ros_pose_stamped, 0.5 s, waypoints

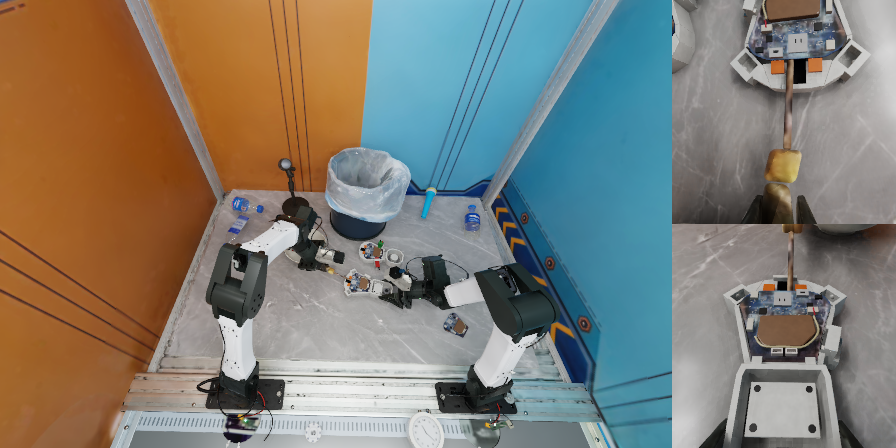R 302 -89 18, 22 85 -48, 97 -24 0, 54. L 359 110 63, 1 -46 -89, -95 27 -15, 19. Camera -119 75 865, 64 0 -77, 1 -100 1
right_pose: {position: {x: 0.3020, y: -0.0891, z: 0.0185}, orientation: {x: -0.678, y: -0.529, z: -0.404, w: 0.313}}
right_gripper: {position: 0.0540}
left_pose: {position: {x: 0.3595, y: 0.1102, z: 0.0632}, orientation: {x: 0.573, y: -0.784, z: 0.194, w: 0.137}}
left_gripper: {position: 0.0186}

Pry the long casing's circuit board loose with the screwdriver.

right_pose: {position: {x: 0.2912, y: -0.0898, z: 0.0087}, orientation: {x: -0.688, y: -0.525, z: -0.380, w: 0.326}}
right_gripper: {position: 0.0127}
left_pose: {position: {x: 0.3557, y: 0.1185, z: 0.0539}, orientation: {x: 0.569, y: -0.766, z: 0.240, w: 0.179}}
left_gripper: {position: 0.0000}
